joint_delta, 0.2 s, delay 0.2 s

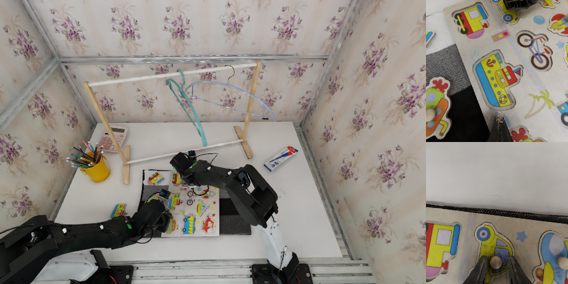R joints 46 123 86 -31 19 36, 374 7 29, 50 3 -87, 12 -99 3, 26. L joints -51 75 19 7 -16 -19, 223 112 26, 62 -29 -73, -43 -90 0, 0. Camera -134 -65 875, 65 -1 -76, -1 -100 1

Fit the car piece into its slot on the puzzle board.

R499430482509500499501 L504434493488507506500
